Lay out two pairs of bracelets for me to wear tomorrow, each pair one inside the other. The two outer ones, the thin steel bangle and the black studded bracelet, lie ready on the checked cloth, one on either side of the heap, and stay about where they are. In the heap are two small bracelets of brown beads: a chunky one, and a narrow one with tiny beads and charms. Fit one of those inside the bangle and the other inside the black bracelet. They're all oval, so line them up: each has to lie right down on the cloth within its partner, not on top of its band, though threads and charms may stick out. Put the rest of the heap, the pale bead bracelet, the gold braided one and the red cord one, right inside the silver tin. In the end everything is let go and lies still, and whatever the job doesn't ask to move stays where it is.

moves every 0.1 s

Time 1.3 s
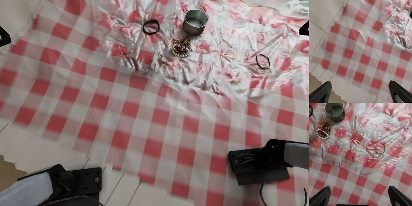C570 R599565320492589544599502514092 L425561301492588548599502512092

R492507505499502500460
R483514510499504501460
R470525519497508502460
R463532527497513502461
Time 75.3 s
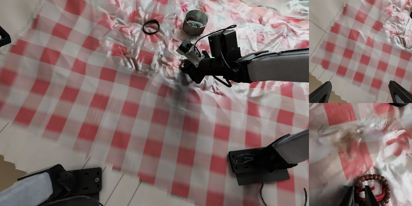C570 R537634336450576542555491583019 L425561301492588548599502512092

hold
R501503499
R501505498
R501505498
R501504498
R501503498
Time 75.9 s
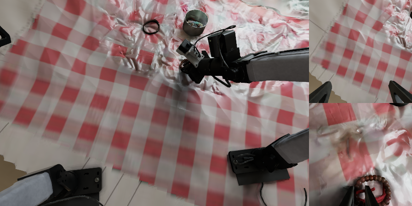C570 R537635336450575542555491583019 L425561301492588548599502512092

R501503497
R502503497
R502503497
R502503497
R502503497
R502503497
R501503497
R501502498
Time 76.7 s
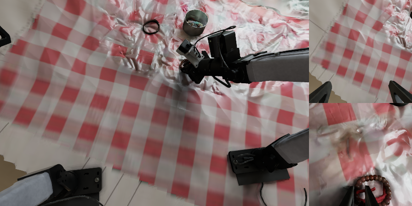C570 R537635336450575542555491583019 L425561301492588548599502512092

R501502497
R501502497
R501502497
R501502497
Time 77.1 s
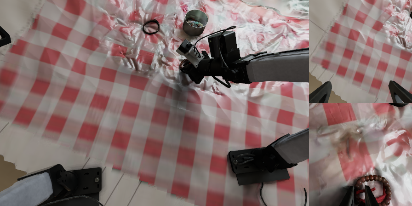C570 R537635336450575543556491583019 L425561301492588548599502512092

R501502497
R501502497
R501502497
R501502498
R501502498
R501502498
R501502498
R501502498
R501502498
R501502497
R501502497499500500481
R501502497499500500481
R502501499500501499493
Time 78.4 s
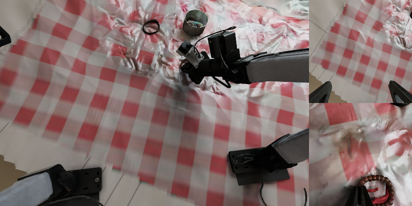C570 R537635336449575542555491583008 L425561301492588548599502512092

R501501499500501499493
R502501500500501499493
R502501500
R502501500
R502501500
R502501500
R502501500
R502501500
R502501500
R502501500
R502494500501501500493
R501486501502501501493
R500473503503502502493
R497461507505502504493
R486453521506506506493
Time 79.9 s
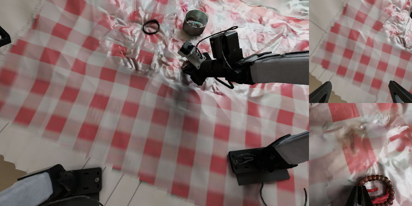C570 R538633333450577540556493583008 L425561301492588548599502512092

R474447536507508508493
R465451546506510509493
R462459548504511508493
R466476543500512506493
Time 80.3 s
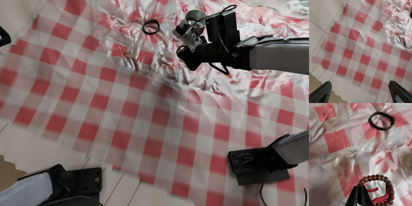C570 R530623344449573546562494578008 L425561301492588548599502512092

R469484539498513505493
R469483539499513505493
R468480540500513506493
R468479540501513507493
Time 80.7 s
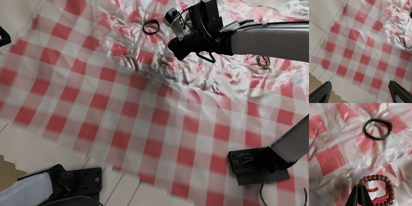C570 R521623353453575547570499571008 L425561301492588548599502512092

R470481539501513507493
R471483538501513506493
R471484537501512506493
R471484536501512506493
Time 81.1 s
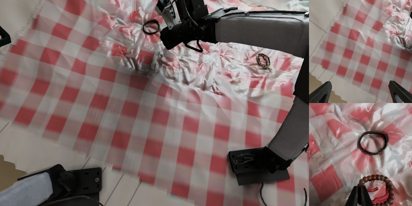C570 R514622362456575549578504563008 L425561301492588548599502512092

R472485534501511506493
R473486533501511506493
R474487532501510505493
R474488531502509505493
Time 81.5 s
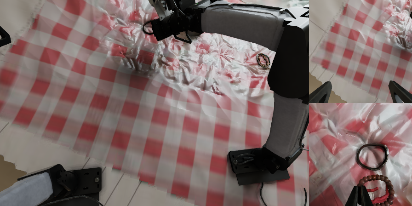C570 R507622370459575551583508556008 L425561301492588548599502512092

R475488529502509505493
R477490527502508504493
R477491526502508504493
R479492524502507504493
